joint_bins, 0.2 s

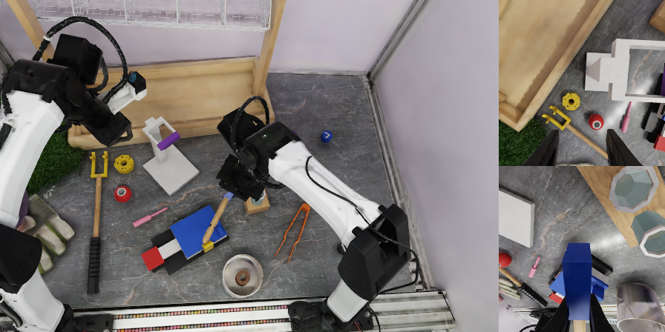R joints 35 104 90 -68 -14 62, 282 -63 135, -2 27 -96, -47 -85 -23, 17. L joints -13 109 112 -75 11 33, 406 183 212, 24 -24 -94, -73 -68 -1, 43. Camera 5 -6 865, 42 -13 -90, -6 -99 11

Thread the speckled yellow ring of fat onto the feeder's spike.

128 128 128 128 128 128 0 139 129 122 128 124 134 121
